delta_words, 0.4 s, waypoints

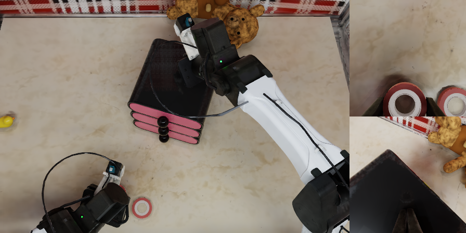R 39 688 424, -34 74 58, 86 0 50, 0. L -145 851 124, 16 86 48, 95 0 -32, 51. Camera 885, 1 93 37, 100 -1 0

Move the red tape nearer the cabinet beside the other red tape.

R right 2 down 15 near 3 tipnear 2 tipright 1 L left 4 down 15 tipnear 1 ccw 1 tipleft 1 close 11
